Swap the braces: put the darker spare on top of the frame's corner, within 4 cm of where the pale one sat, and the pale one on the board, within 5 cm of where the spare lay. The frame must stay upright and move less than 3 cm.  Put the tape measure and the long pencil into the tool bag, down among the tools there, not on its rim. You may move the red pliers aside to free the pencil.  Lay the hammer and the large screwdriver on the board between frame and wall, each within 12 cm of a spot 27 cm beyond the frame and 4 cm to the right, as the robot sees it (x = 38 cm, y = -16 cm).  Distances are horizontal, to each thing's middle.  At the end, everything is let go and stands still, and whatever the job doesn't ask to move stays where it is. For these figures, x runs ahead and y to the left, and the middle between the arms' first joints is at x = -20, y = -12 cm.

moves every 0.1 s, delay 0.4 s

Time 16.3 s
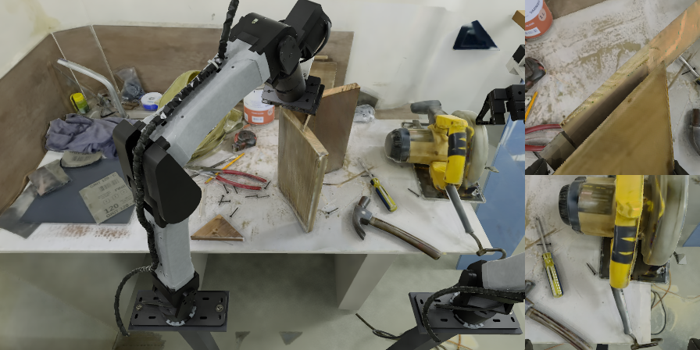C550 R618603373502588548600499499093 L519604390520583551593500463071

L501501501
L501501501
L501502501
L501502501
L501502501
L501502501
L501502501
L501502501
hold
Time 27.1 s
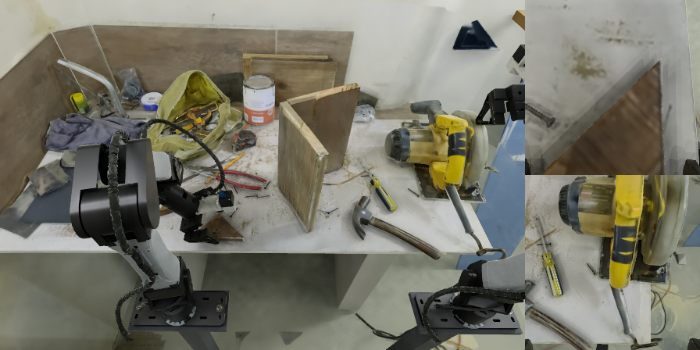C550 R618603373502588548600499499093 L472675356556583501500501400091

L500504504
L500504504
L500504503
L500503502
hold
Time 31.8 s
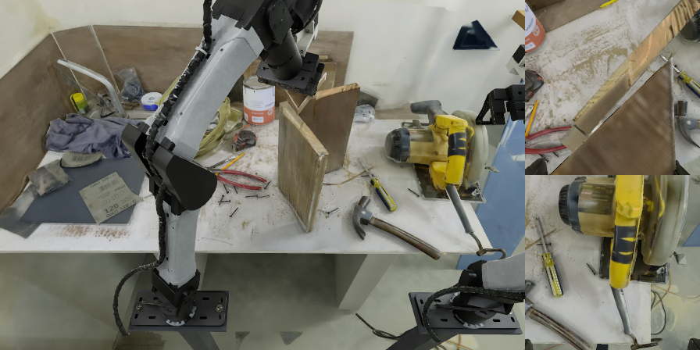C550 R618603373502588548600499499093 L519593389527583548589498455071

L503490516508496497490
L503490516508497498490
L503491514507498498490
L502494510505498498490
L502496507503499499490
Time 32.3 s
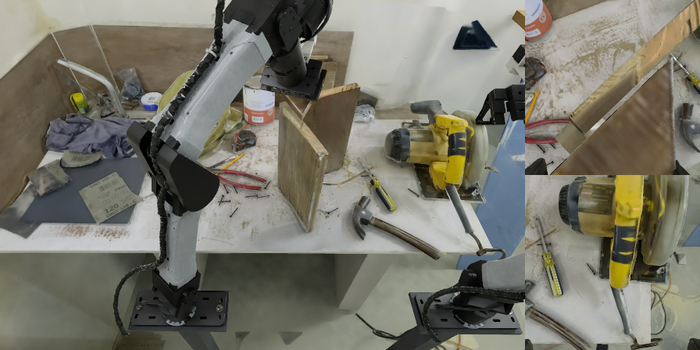C550 R618603373502588548600499499093 L519595389522584549593499462071

L502498504
hold
hold
hold
hold
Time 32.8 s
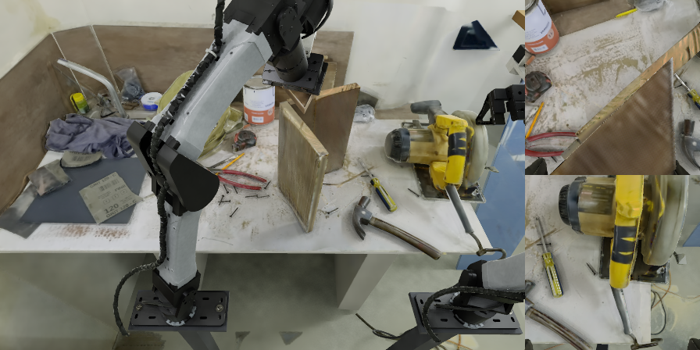C550 R618603373502588548600499499093 L520593393522581555593499464071

L499501498
L499502498
L499502498
L499502498
L499502498
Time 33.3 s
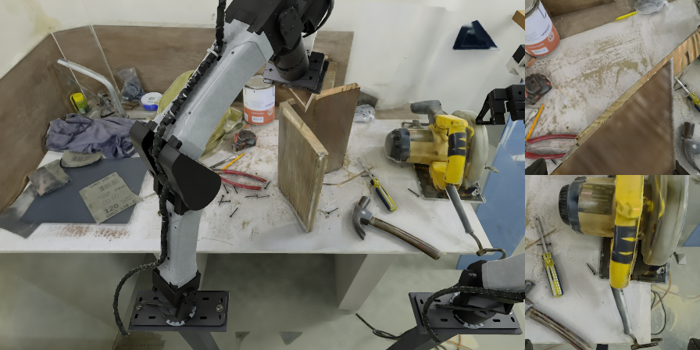C550 R618603373502588548600499499093 L520593393522580556593499464071

L499501499
L499511498497501502490
L499521497495501503490
L501522498496501502490
L502512499500501499490
L503497501504500495490
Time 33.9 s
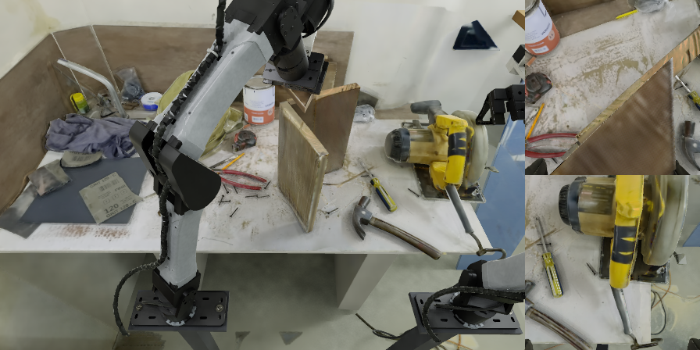C550 R618603373502588548600499499093 L520593393522581555593499464071

L501492500505500494490
L501494500505500495490
L502497500504500496490
L501499499503500497490
L500501499502500498490
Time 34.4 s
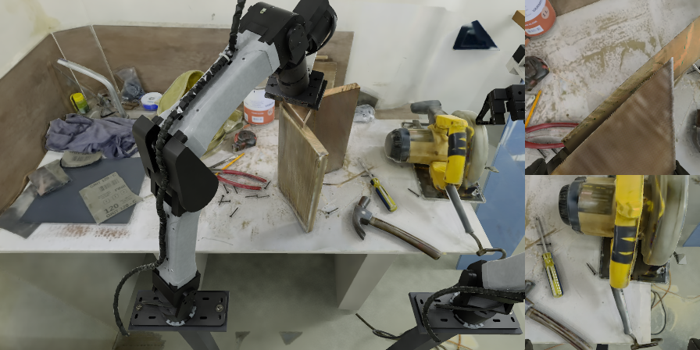C550 R618603373502588548600499499093 L520604393517585549593502464071

L498501499
L498500498
L498501498
L498500497
L498501498
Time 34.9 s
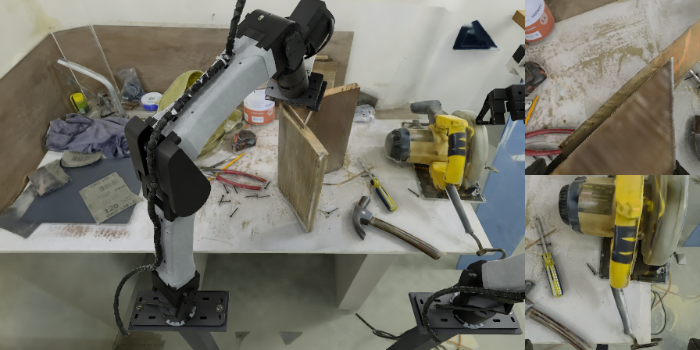C550 R618603373502588548600499499093 L521604393519583552593501464071

L498501498
L498501498
L499501498
L499501497
L499501498
L498501498
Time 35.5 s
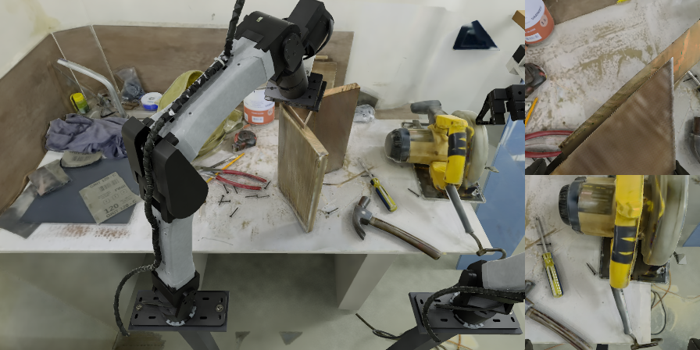C550 R618603373502588548600499499093 L520604393520583553593500464071

L498501498
L498501498
L499501498499500501521
L499501498499500501521
L494493489497502504519
L491483483496503505500
L488472486498508505500
L488472491500514505500
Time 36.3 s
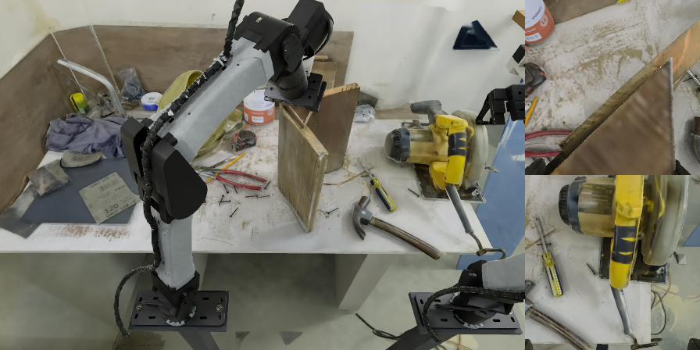C550 R618603373502588548600499499093 L520605392519584551593501464090

L480482498502526509460
L473489505503535512460
L466508514500538516467
L466519517498539517487
L469536518494537518493
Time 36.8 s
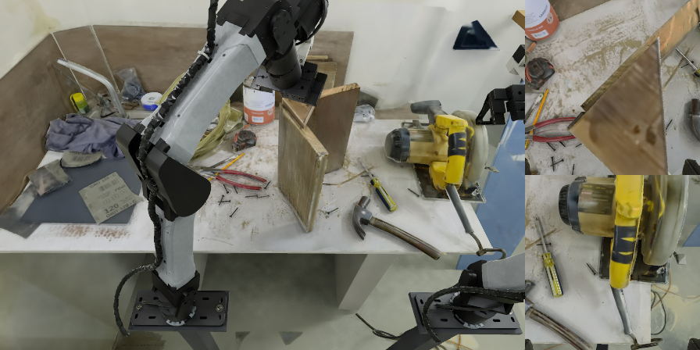C550 R618603373502588548600499499093 L515595387520584550590503457082

L470550521490535518500
L472561524488532516500
L473564527488530513500
L476564525489530510500
L478563526491530507500
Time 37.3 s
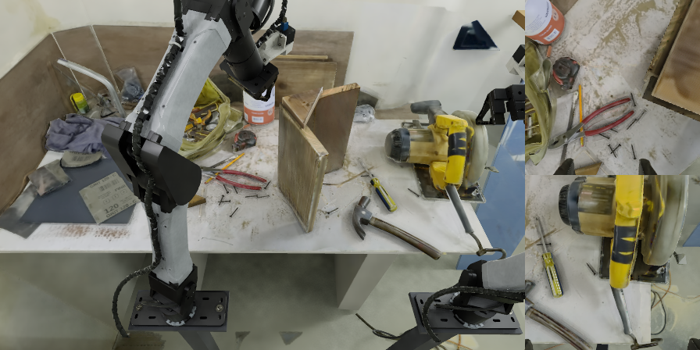C550 R618603373502588548600499499093 L496602393517592536565517426039

L482565525493530505500
L483568525495531504500
L487569523497531502500
L489570523499531501500
L493560516500525500500
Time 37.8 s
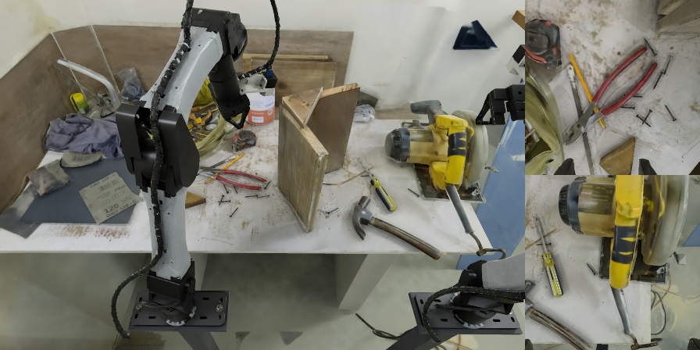C550 R618603373502588548600499499093 L483628400509599512537508408039

L496551510499519499500
L500530509501512498500
L502516510502507498500
L503508510502504498500
L503507507501503498500
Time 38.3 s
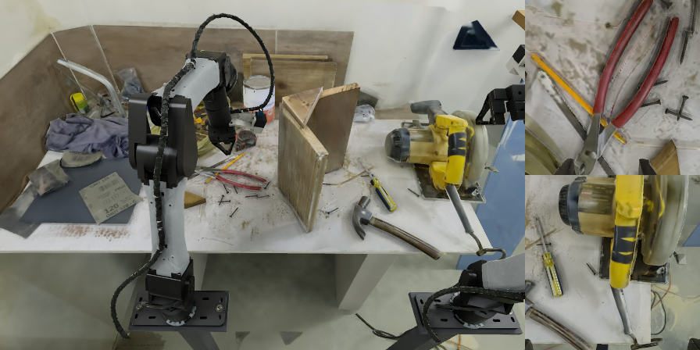C550 R618603373502588548600499499093 L476651402506600501510501400039

L502507505500502498500
L502507504
L502507503
L502505501
L502502501
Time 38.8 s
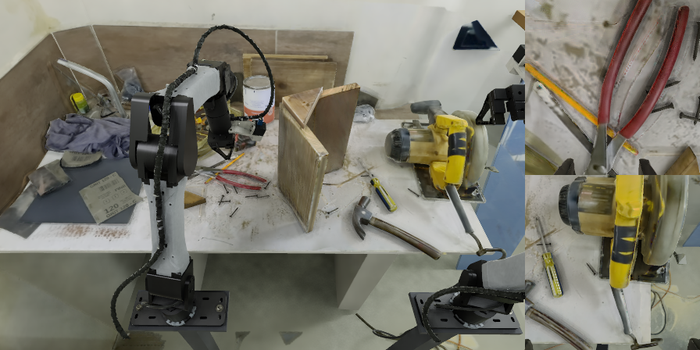C550 R618603373502588548600499499093 L476655403506600503503503400039

hold
hold
hold
hold
L502515505502499504500
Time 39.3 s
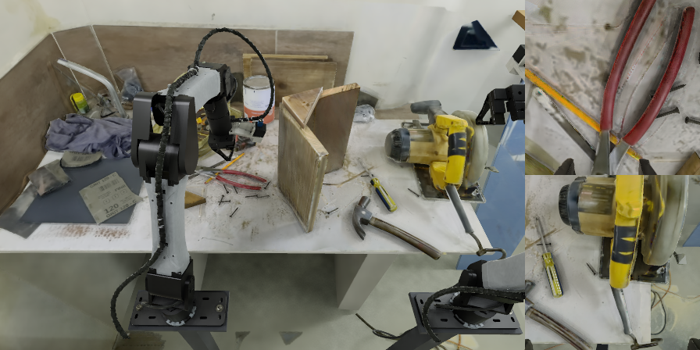C550 R618603373502588548600499499093 L476657404507600502501502400039

L503532510503498508500
L504542509503498507500
L504545507502498506500
L503535505502498504500
L501524505503498502500
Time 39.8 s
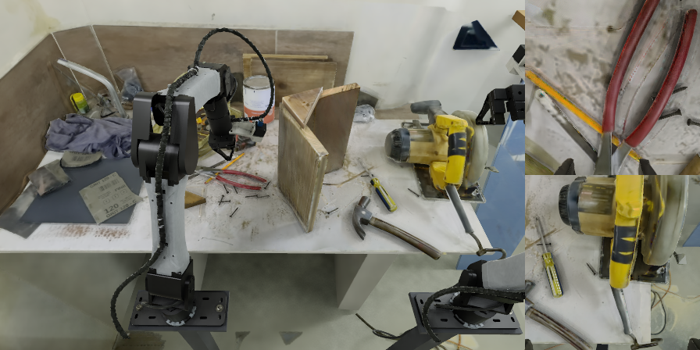C550 R618603373502588548600499499093 L477660405507600503502503400039

L501519503502498502500
L500518499
L500517497499499502500
L499516494
L500511496
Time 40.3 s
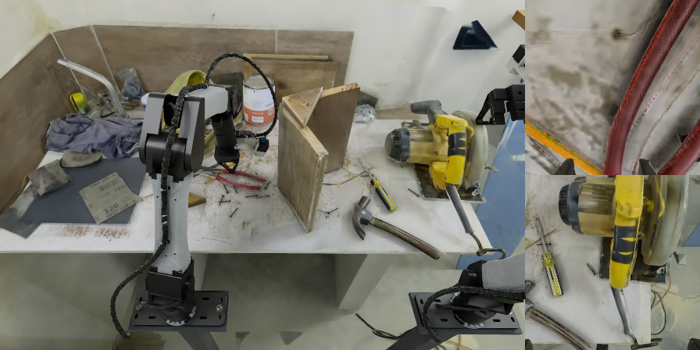C550 R618603373502588548600499499093 L478673406504600503502503400039

L500507496
L500504498
L500504497
L500504496
L500504496
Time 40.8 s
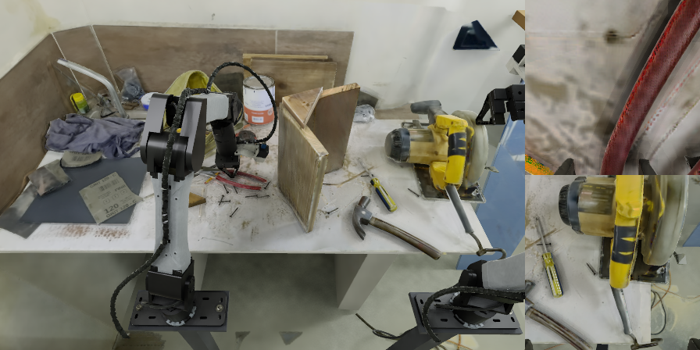C550 R618603373502588548600499499093 L477677405504600502502502400039

L500503497
hold
hold
hold
hold
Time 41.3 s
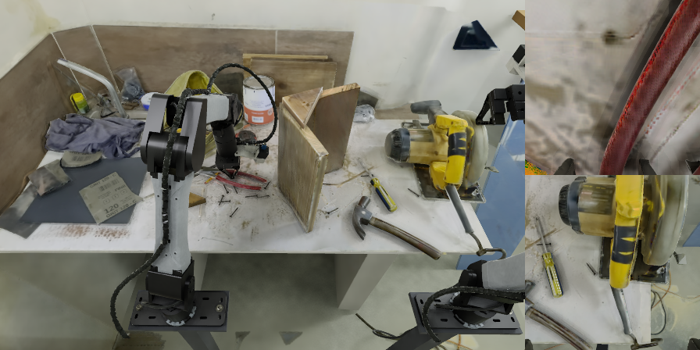C550 R618603373502588548600499499093 L477678405504600502502502400039

L500501499499500500462
L499501499499500500462
L499501500500500500484
L500501500500501500488
L500501500499501500488
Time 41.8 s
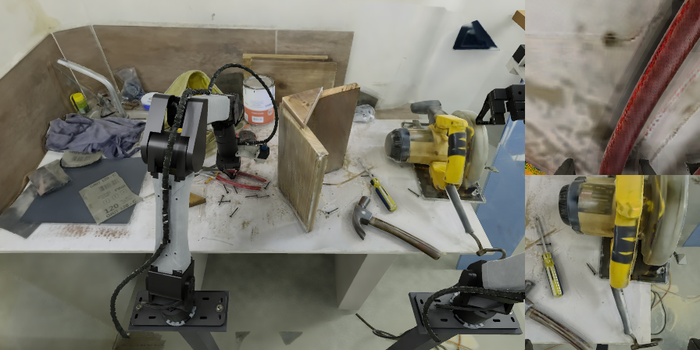C550 R618603373502588548600499499093 L478678404503600502503502400017

L500501500499501500488
hold
L505484504500500500490
L511468507500499501490
L508462501501492502490
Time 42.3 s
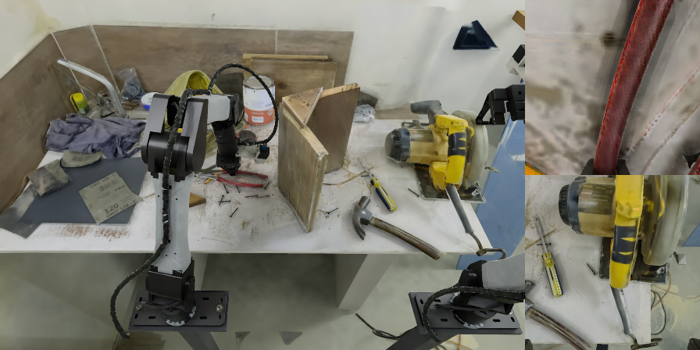C550 R618603373502588548600499499093 L478678405503600502503502400013

L503458494502486503490
L484455477503472504490
L469445467505462506490
L462438456509458505490
L461439453511458504490
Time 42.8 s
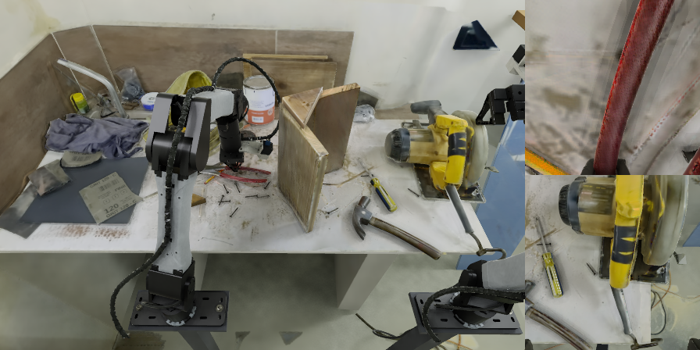C550 R618603373502588548600499499093 L480675406501600500506500400013

L467456446509470499490
L476472442507482495490
L490492443504506491490
L502504449503525486490
L510510465505535487490
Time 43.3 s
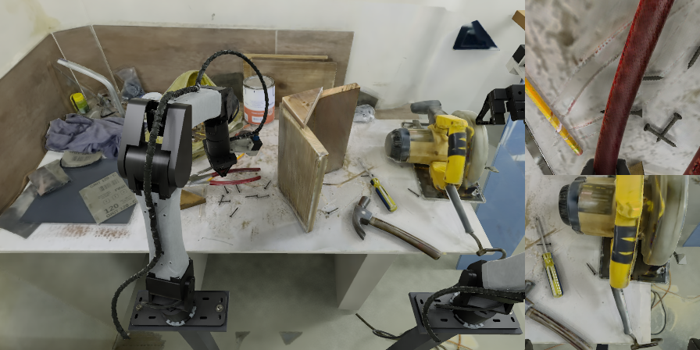C550 R618603373502588548600499499093 L469662388495600503546505411013

L513513476507539490490
L509512491509531497490
L503511500511523503490
L503510506510514503490
L501510508509507502490
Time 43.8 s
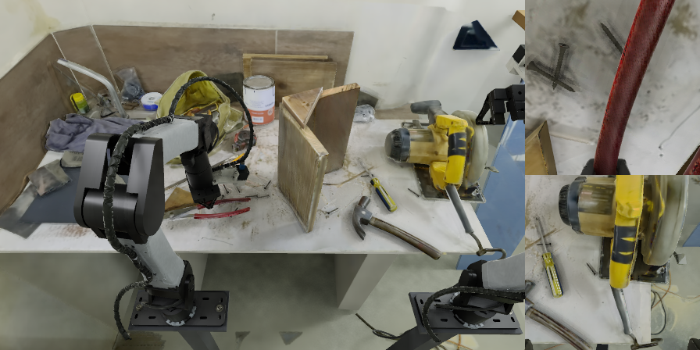C550 R618603373502588548600499499093 L466666365503600497533496406013

L501507509507502500490
L501507509506501500490
L501506507505501499490
L501505505504500500490
L501502503503500499490
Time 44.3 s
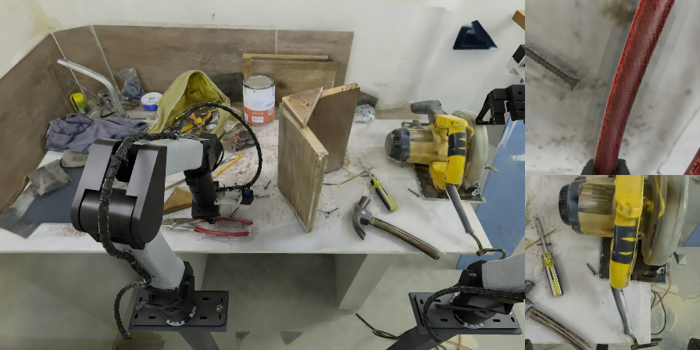C550 R618603373502588548600499499093 L467675361502600499511499401013

L501500502502500499490
hold
hold
hold
hold
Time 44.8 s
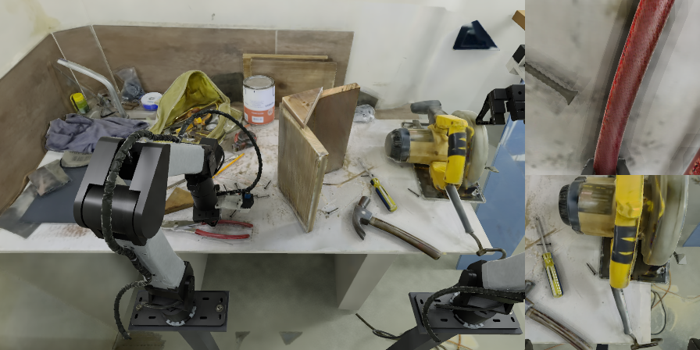C550 R618603373502588548600499499093 L467678361502600500511500401013

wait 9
L501500502502500499522
L501500502502500499522
L501483499501499498518
L500466501501497498500
L501453509504491495500
L502444515507486492500
L498453530510475487495
L495463542512467483495
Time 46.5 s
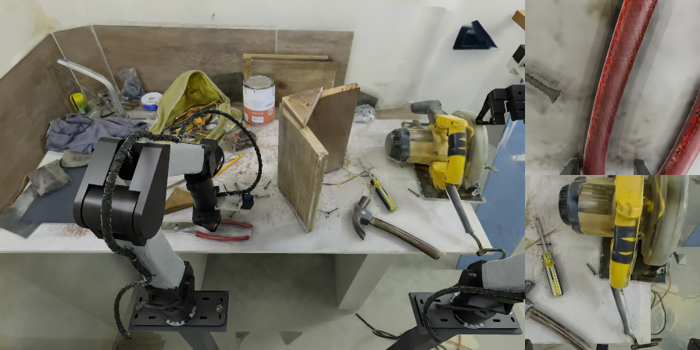C550 R618603373502588548600499499093 L467677359502600497511497401034

L490473554513463481500
L489478562514463480500
L488483565514466480500
L487484565513468480500
L488487554511476484500
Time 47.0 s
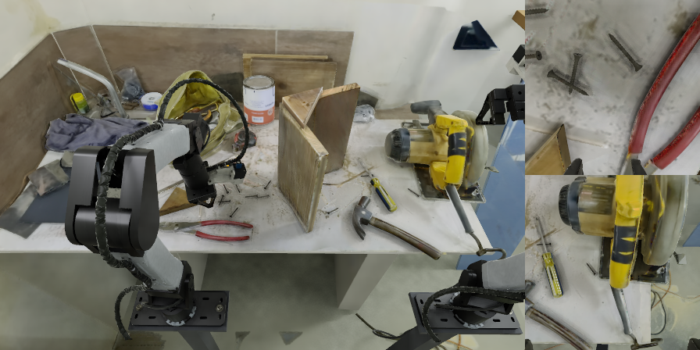C550 R618603373502588548600499499093 L465663370511599508535504406030

L489488543509482487500
L495488528507489492500
L499486519507494494500
L501485514507497496500
L501485513507498497500
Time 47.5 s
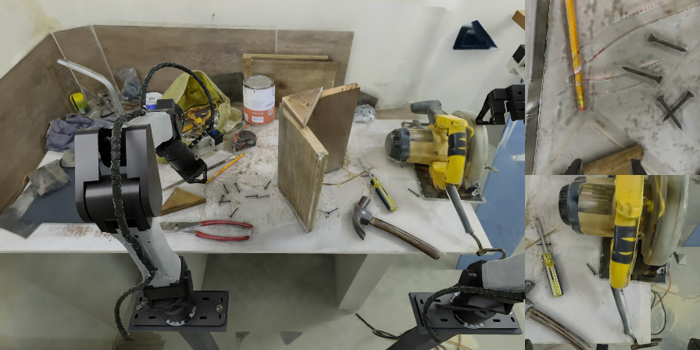C550 R618603373502588548600499499093 L457662390523594523571500429030

L500486512506498498500
L500486512506498498500
L500487510506499498500
L500490507505499499500
L500493503
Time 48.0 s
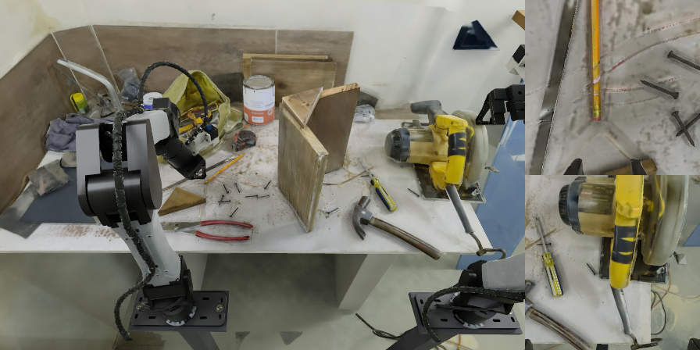C550 R618603373502588548600499499093 L457662392525594525574499432030

L500494502
L500495501
L500497500
hold
hold
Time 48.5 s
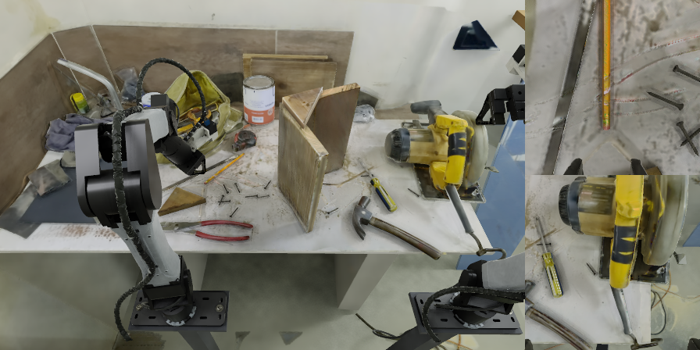C550 R618603373502588548600499499093 L457660394526592529575500434030

hold
L506517504499506500500
L512534508500511500500
L514544512499509500500
L514550511498506500500
L512542507498503501500
L508533506
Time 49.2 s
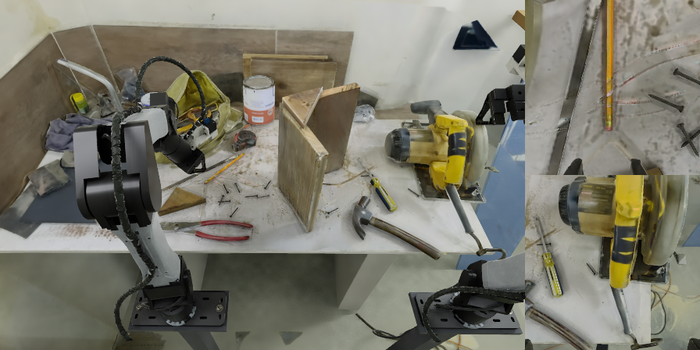C550 R618603373502588548600499499093 L457660396526591532574502432030

L506527506
L504526504
L504527500496500501500
L504526498496500500500
L504522496496500501500
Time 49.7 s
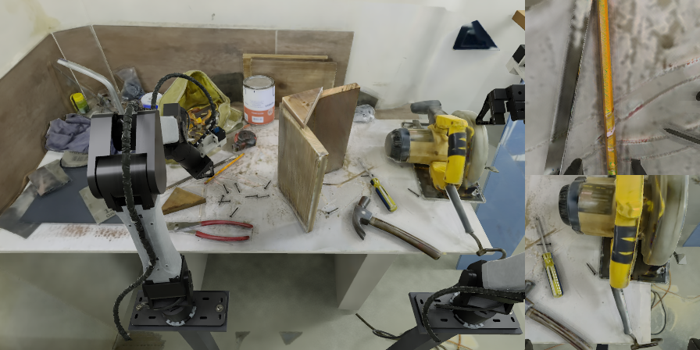C550 R618603373502588548600499499093 L461671400528591531570502429030

L503519494496500501500
L503518492495500501500
L502519491495500501500
L501519490494500501500
L501519490494501501500
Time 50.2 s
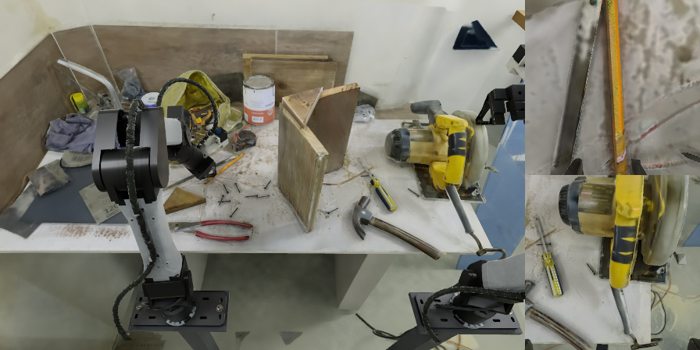C550 R618603373502588548600499499093 L462674403528590533570503429030

L501516491495500501500
L500510494497500501500
L500504496
L500504496
L500504496
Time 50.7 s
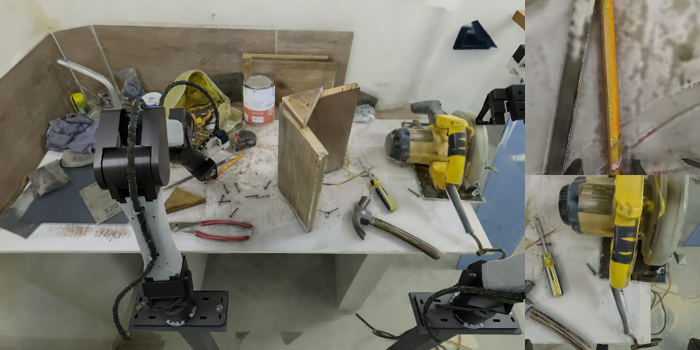C550 R618603373502588548600499499093 L462677402529591530570502429030

L500504496
L500504496
L500504496
L500504496
L500504496
L500504496
L500504496
L500504496498500501471
L500504496498500501471
L499505496498500501490
L499504495498500500495
L499504495498500500495
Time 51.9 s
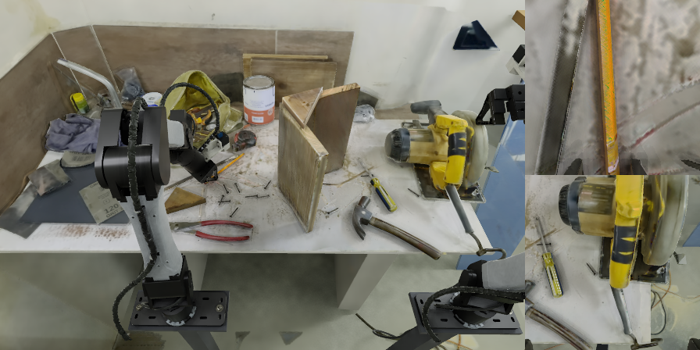C550 R618603373502588548600499499093 L463677402528591530570502429011

L499504495497500500495
L499504495
L499504495
L499504495
L499504496
L499504496
L499504496
L499504496
L499503496
L500504496
L500504496
L500504496
L499504496
L499504496
L497486492
L495468488498500501495
L496449481500499503495
L498430480504498504495
L498409493512497505495
L497399504516495505495
L491405525514492505495
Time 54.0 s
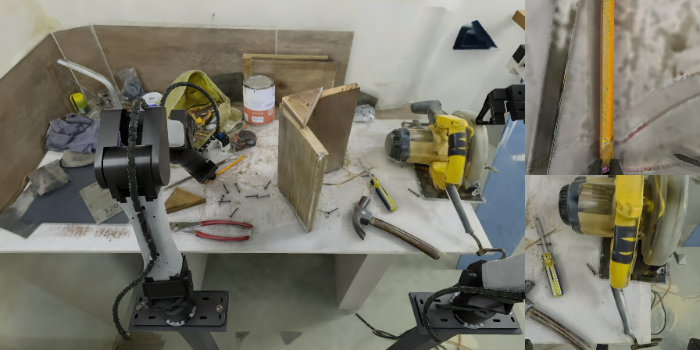C550 R618603373502588548600499499093 L463677399528593526570498429007

L485416537509489504495
L479433550506487503495
L476448555502485502495
L471465559502483502495
L468471563503482502495
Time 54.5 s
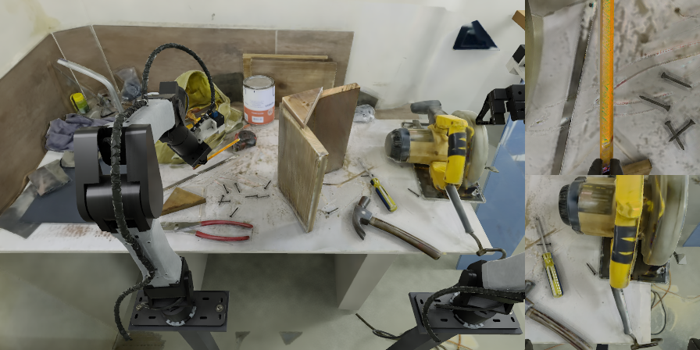C550 R618603373502588548600499499093 L459647398518593532574508434007

L464481568509479503495
L461487573514477504495
L470498555514481503495
L480501542515486502495
L489489529515491501495
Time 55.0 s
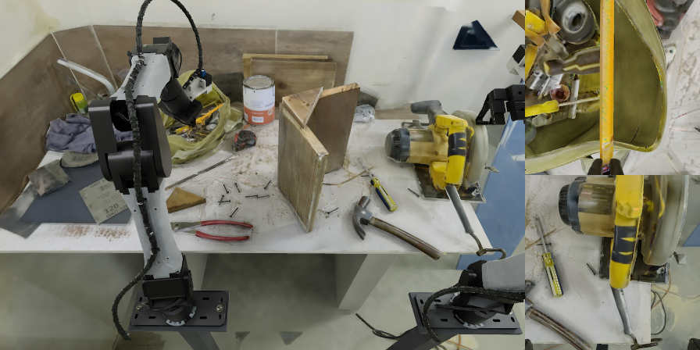C550 R618603373502588548600499499093 L449640423508595531585510448007

L494478525515495501495
L495471524516497501495
L496471522515498501495
L497472520514498500495
L498471518513498500495
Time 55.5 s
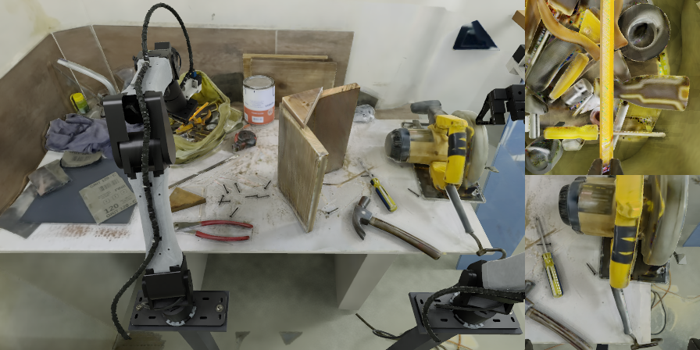C550 R618603373502588548600499499093 L442650432500595531591513462007

L498472516512499500495
L499474512510499500495
L499476509508500500495
L499478506506500500495
L500484503504500500495
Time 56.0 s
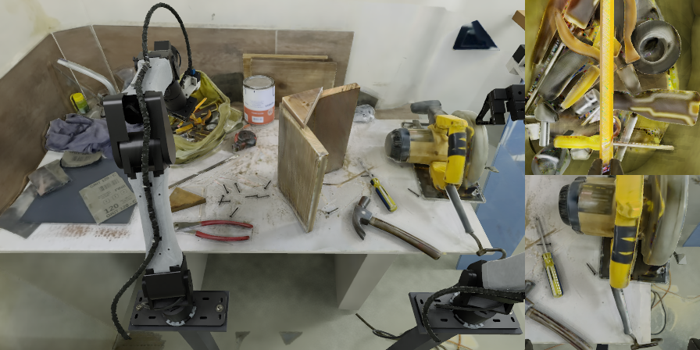C550 R618603373502588548600499499093 L442649435498593536592516464007

L501493500
L501502498
L501506498
L501506498
L501506498
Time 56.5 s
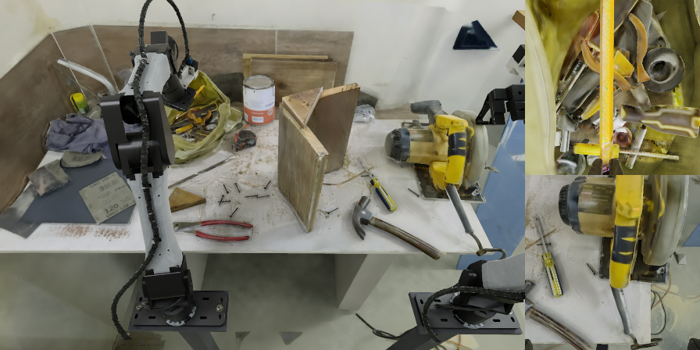C550 R618603373502588548600499499093 L441642438497589545592519467007

L501506498
L500506498
L501506498
L501506498
L500506498
L500506498
L500522499
L500538501500500500495
L500546502
L499539508504500500495
L498521514507500501495
L498514515507500501495
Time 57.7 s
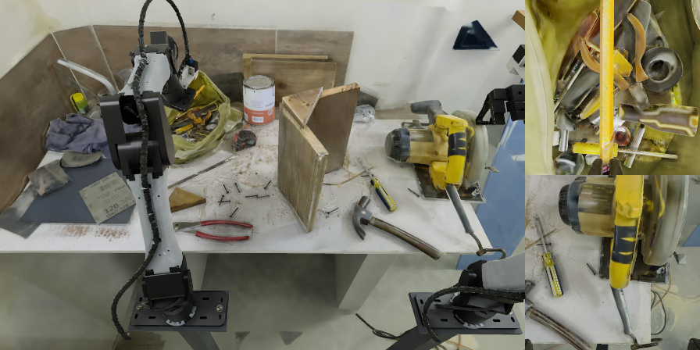C550 R618603373502588548600499499093 L442645437498590543592518466007

L498512512506500501495
L499515509504500500495
L499516506
L499515505
L499512505
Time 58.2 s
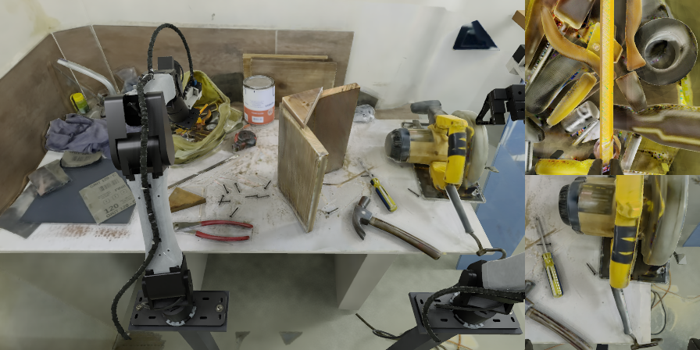C550 R618603373502588548600499499093 L442659436498591541592517466007

L499510504
L498508504
L499508503
L499508503
L499508502
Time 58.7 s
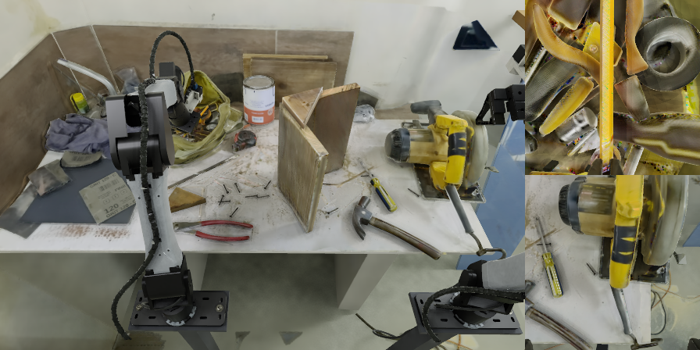C550 R618603373502588548600499499093 L442662437498590543592518466007

L499508502
L499506501
L499503501
hold
hold
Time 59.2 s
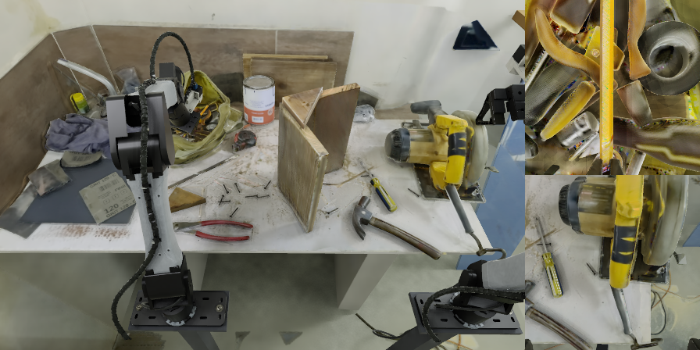C550 R618603373502588548600499499093 L442663437498590544592518466007

hold
L500501500499500500514
L500501500499500500513
L503480492498499500510
L506457485497499500500
L512436475499491499540
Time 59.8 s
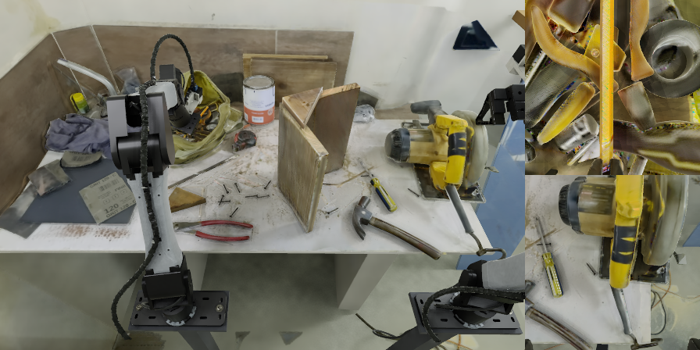C550 R618603373502588548600499499093 L441664438498590544592518466008

L517419467502485499540
L525409460504478498540
L532410458504474497535
L536424469501472496526
L537436481499472496508
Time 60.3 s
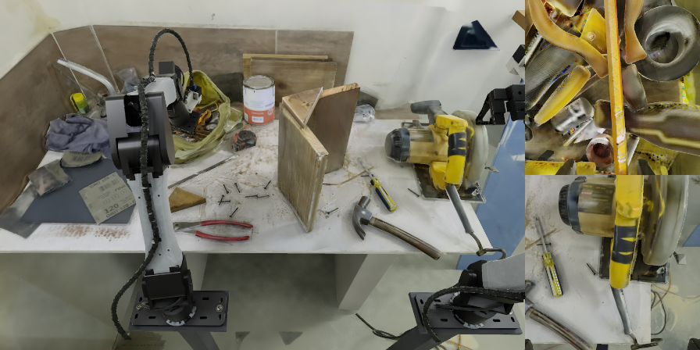C550 R618603373502588548600499499093 L442659434498592539594515470048

L539452499502472495500
L541471510504473494500
L545507519506474492500
L548527527510474490500
L545539523513476489500
